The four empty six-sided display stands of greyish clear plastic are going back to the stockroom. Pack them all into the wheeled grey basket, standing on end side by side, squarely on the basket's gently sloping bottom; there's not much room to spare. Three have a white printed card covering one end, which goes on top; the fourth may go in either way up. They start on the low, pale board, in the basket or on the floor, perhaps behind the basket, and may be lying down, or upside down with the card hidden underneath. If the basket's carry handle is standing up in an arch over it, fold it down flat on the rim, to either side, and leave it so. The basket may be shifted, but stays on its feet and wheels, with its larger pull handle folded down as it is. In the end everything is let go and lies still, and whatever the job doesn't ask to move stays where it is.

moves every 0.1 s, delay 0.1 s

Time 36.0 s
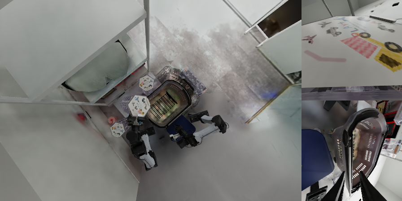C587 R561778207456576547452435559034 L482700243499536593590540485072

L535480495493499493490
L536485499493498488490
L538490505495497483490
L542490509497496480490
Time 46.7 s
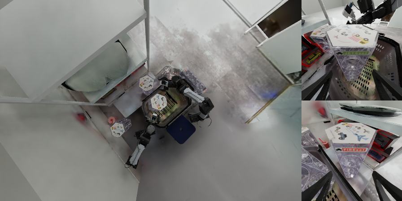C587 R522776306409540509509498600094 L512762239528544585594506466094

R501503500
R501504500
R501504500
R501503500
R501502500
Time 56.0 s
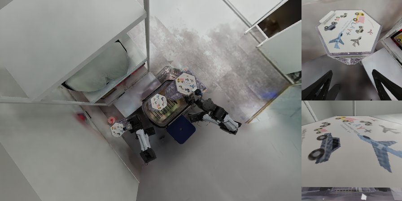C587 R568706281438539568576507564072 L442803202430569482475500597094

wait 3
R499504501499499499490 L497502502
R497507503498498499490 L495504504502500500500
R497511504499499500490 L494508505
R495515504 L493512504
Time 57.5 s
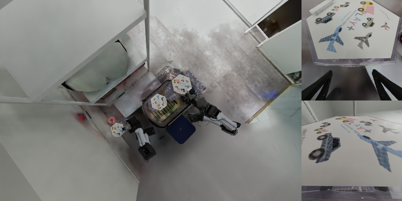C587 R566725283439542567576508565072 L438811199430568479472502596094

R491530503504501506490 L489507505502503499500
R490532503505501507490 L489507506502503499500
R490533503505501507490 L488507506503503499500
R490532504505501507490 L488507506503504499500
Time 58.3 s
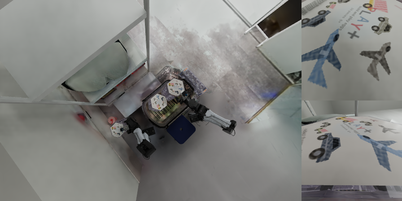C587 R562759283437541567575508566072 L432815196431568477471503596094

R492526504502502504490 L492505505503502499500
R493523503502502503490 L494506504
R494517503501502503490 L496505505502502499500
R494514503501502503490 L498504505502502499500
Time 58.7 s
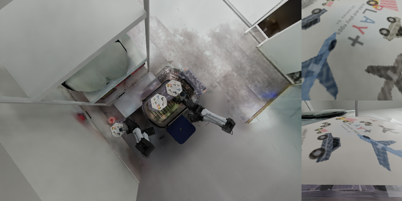C587 R561770284438541566575507566072 L430817195431569477471504596094

R495513502501502503490 L498503506502502499500
R496513502 L498502506503502499500
R498513501500502501490 L498502506503502499500
R499512500500502500490 L498502506503502500500
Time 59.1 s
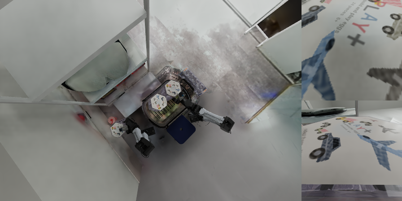C587 R560775284438541566575508566072 L430817196431569477471504596094

R499507500 L498501505
R499504500 L499501504
R500504501 L500501502
R500504501
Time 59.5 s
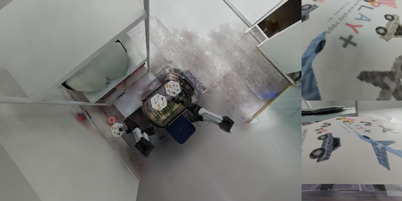C587 R560776284438541567575508566072 L429817197431569480473501596094

R500504500
R499503500
R500504500
R500504500
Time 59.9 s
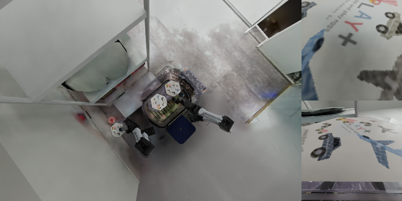C587 R560776284438540568576508564072 L429817197431569480473501596094

R501504500
R501504499
R501504499
R501504499
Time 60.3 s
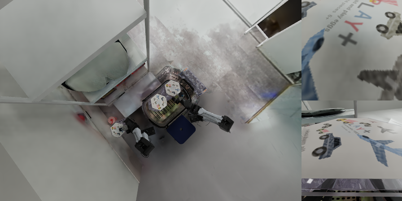C587 R560775284438539568576508564072 L429817197431569480473501596094

R501504499
R501504499
R501504499
R501504499
R501504499
R501504499
R501504499
R501504499
R501504499
R501504499
R501504499
R501503499
R501503499
R501503499 L500500499500500500460
R501503499 L500500499499500500460
R501503499 L500500500500500500460
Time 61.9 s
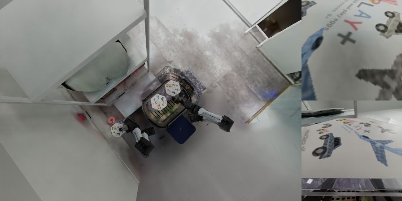C587 R560775285438539568576508564072 L429817197431569480473501596073

R501503499 L500500500500500499460
R501503499 L500500500500500499460
R501503499 L500500500500500500460
R501503499
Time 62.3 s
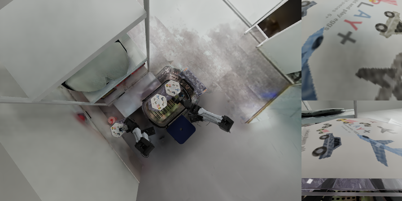C587 R560775284438539568576508564072 L429817197431569480473501596073

R501503499
R501503499
R501503499
R501503499
R501503499
R501503500
R501503499
R501503499499500499523
R501503500499500499523
R501503500499500499520
R497492502502500503500
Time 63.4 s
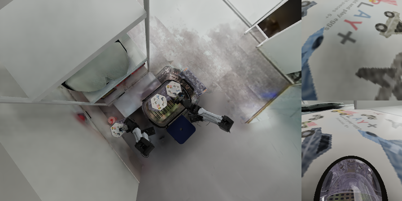C587 R561779284441545567577506564094 L429817197431569480473501596073

R496488503503500504500
R496488503503500504500
R498489501502500504500 L504499497498500497490
R501489499502500503500 L507497494496500495490
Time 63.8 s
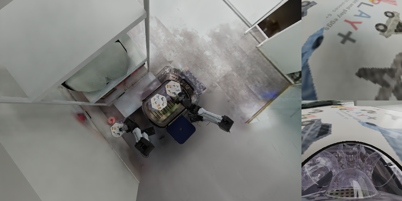C587 R561779284441545567577506564094 L429817197431569480473501596073

R505489496 L508489493495500495490
R509488492501501502500 L508482492495500495490
R513488488 L507474492495499496490
R515490486500501500500 L504466493495499498490
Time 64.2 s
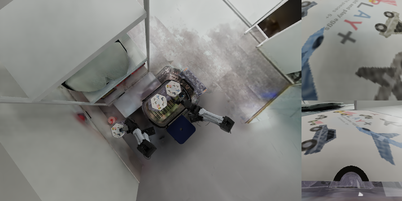C587 R563777282439543567576507565094 L433814194435572476473508596073

R518492485 L503460493493500498490
R521493484499503498500 L505458490491500497490
R524494482499503497500 L507452489489502494490
R526493482498504497500 L508446489487504492490
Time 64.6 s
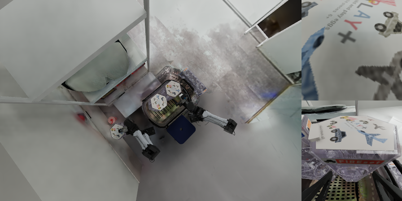C587 R567773276438543566575507566094 L434803193439574473474513596073

R533497488496508497500 L506433498488509491490
R540501495494512497500 L506424506490513491490
R549505511492520498500 L507421519493517493490
R554506524491526499500 L509423529496520496490
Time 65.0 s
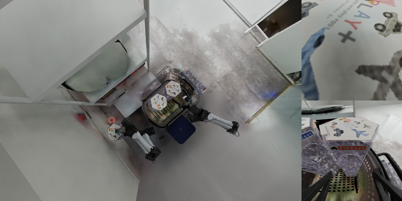C587 R576771273442546568579509561094 L434780196440576474485521597073

R555508543490533501500 L512433537497522498490
R550507553490536503500 L514439541498523500490
R543504563490537506500 L516442545500524503490
R537504569490537509500 L516442548502525505490
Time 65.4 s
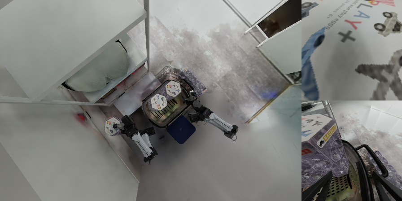C587 R593776288470556577595514527094 L438760211436576490511522597073

R536504569491535514500 L517441550504527508490
R535503567492534518500 L516440551506528510490
R536499558495532524500 L516438551507528512490
R536501550496530527500 L516434551508528514490
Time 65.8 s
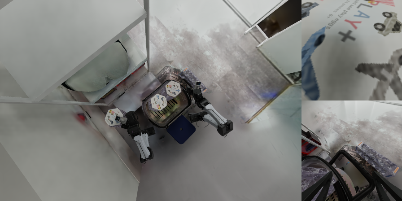C587 R607784308495566575596523486094 L445744228433572515539518590073

R538504535496529529500 L517428548510527515490
R539507525495528530500 L518423545512525516490
R536509516495529530500 L519418539516521515490
R534511510495530530500 L521415534518518514490
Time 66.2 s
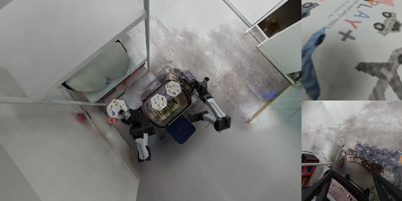C587 R623790316501572569578542454094 L452724243434563541562516576073

R531515504494530528500 L525414526521515511490
R530519501493531527500 L528415518523513508490
R529525498490532524500 L534419509525512504490
R527530495488533523500 L538423503527512501490
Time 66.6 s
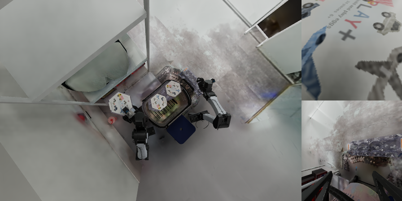C587 R634796316504578562547554430094 L463700251441549564576506565073

R526532494487533522500 L542432497528514496490
R526530495487533521500 L544439492528515492490
R526529495487533521500 L546447487526517488490
R527530494487532521500 L547452485525519485490
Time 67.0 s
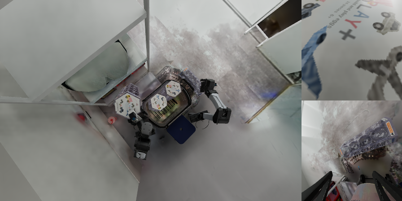C587 R643808314505587548510548413094 L480683250459534585588489547073

R528532491487532521500 L546461484522521482490
R529533489486531522500 L545467482518522481490
R529532487486531522500 L546470479516524478490
R529532486487531522500 L548471478514527476490
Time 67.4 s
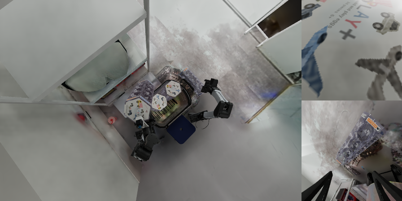C587 R654819311500594535471533410094 L496678245486529595594475522073

R529532485487531522500 L549479477509528476490
R529534484488531522500 L551484477505529476490
R527536486489529520500 L555490478500530479490
R525538489491527517500 L557494480496530481490
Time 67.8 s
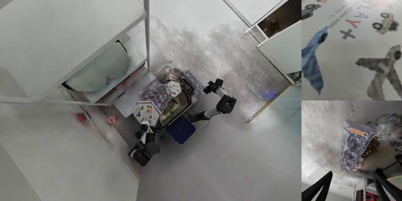C587 R664829308492596527442517420094 L509678238514529595593463498073

R515539494493520513500 L560500484494527487490
R508540499495514509500 L563504487493526491490
R500531501496507505500 L566509495494521496490
R496524500496503503500 L565511503495517500490
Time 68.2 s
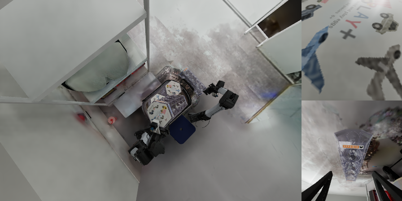C587 R670844305485597521425503434094 L529684233542540582587457476074

R497512500497502502500 L567517511498512506490
R498505500 L568521517501509510490
R498502499 L561524519505506513490
R497502498 L553521522509503514490
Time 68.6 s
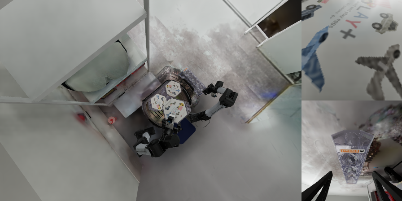C587 R670846305485596521424502435094 L550699236542556571591472468074

R497502498 L538511521511500510490
R496502497 L527502519512499506490
R496502496497500502500 L518496515511498502490
R496503495497500502500 L514493512510498499490
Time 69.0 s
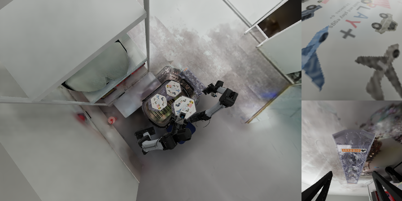C587 R670846306485596522424503435094 L558709239534561571593489465074

R496502495 L512488509509499496490
R498501497 L510485508508499494490
L508481506507499493490
L507479505507499492490
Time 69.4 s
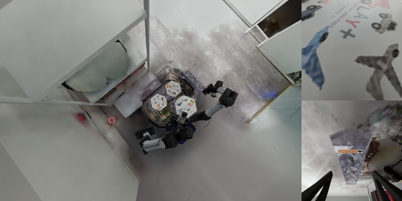C587 R669847305483597519424500435094 L560712241531562572593495465074

L507479505507499492490
L507479505507499492490
L506481504506499492490
L505483503505499493490
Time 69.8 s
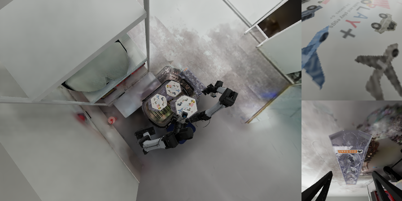C587 R669847305483597519424499435094 L561710241532559574593494465074

L503488502503499495490
L502492501502499497490
L501498501
L501502500
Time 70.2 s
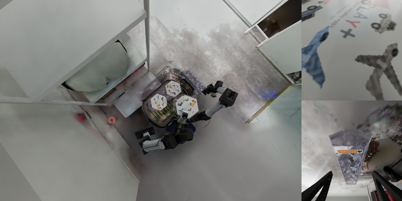C587 R669847305483597519424499435094 L561706242534554577593490465074

L501504500
L501505500
L501504500
L500504499
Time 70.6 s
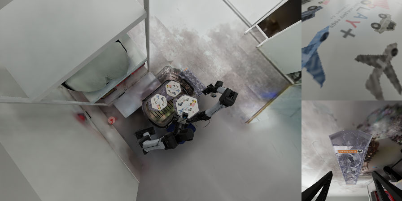C587 R669847305483597519424499435094 L562707242534554577593490465074

L500503499
L499503499
L499503500
L499503500
L499503500
L499502500
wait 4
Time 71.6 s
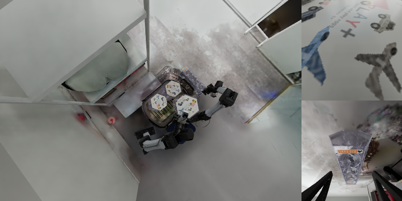C587 R669847305483597519424499435094 L562707242534555577593491466074

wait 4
R501504503 L501499500501500499490
R501507506501501499500 L502498500502500498490
R500513508 L501499500503500498490
R498519506 L500497500504500497490
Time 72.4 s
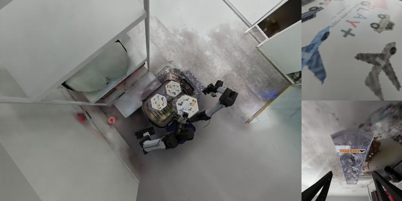C587 R670848306484597521424501435094 L562710242532556576594493466074

R496522506 L498492498505500496490
R497522506 L497488498506499495490
R498521506 L497487498507499495490
R498521505 L498489498507499495490
